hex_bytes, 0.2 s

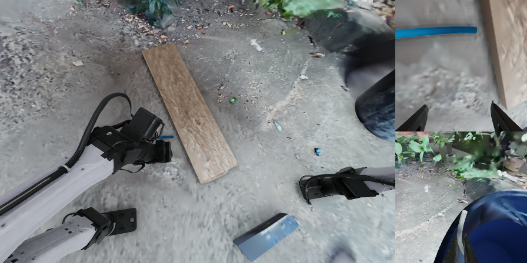R 764 226 330, -22 40 89, 96 -5 26, 7. L -86 561 116, 28 96 10, 96 -28 6, 73. Camera 632, 7 93 35, 100 -8 0

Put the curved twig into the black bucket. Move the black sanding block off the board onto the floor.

7AE94A7587AF89284AFE07BF8BE82D7EF7F277732F
